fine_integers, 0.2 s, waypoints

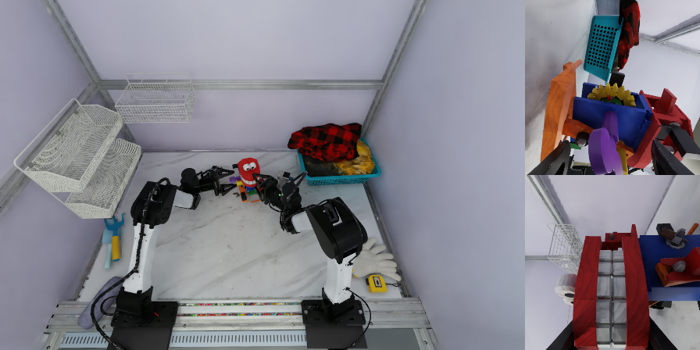R 431 -51 168, 72 69 -3, -2 -3 -100, 53. L 495 50 90, 22 -97 3, 25 9 96, 71. Camera -105 -70 883, 62 -1 -79, -1 -100 1
43103,-5077,16827,-15132,6366,-6232,5337,49508,5018,8991,14964,3732,-339,7057

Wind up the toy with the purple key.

43102,-5077,17947,-14733,6090,-6445,1197,49507,5019,8982,14969,3715,-321,7140
